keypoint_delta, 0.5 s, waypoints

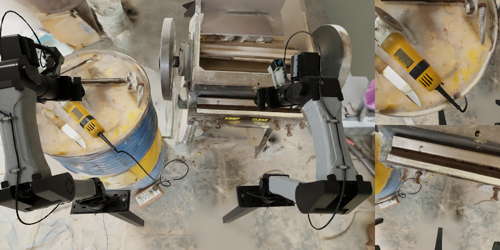R 290 622 444, -14 86 49, 98 5 20, 92. L -362 558 414, -1 87 49, 100 -1 5, 92. Camera 880, 1 88 48, 100 -2 0

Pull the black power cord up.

R388658502430449443380478539
